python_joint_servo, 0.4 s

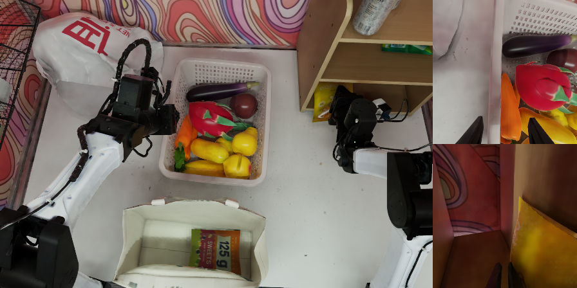R joints 4 126 61 48 5 91, 562 -285 71, 96 -4 -29, -29 0 -96, 5. L joints -15 97 71 -26 7 -16, 426 174 141, 55 -27 -79, -8 -96 27, 44. Camera 32 44 905, 39 1 -92, 4 -100 1
right.servo_j([0.070, 2.195, 1.061, 0.830, 0.090, 1.583])
right.gripper.move(0.005)
left.servo_j([-0.255, 1.688, 1.234, -0.462, 0.129, -0.285])
left.gripper.move(0.044)

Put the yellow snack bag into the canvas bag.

right.servo_j([0.086, 2.021, 0.893, 0.814, 0.093, 1.601])
left.gripper.move(0.045)
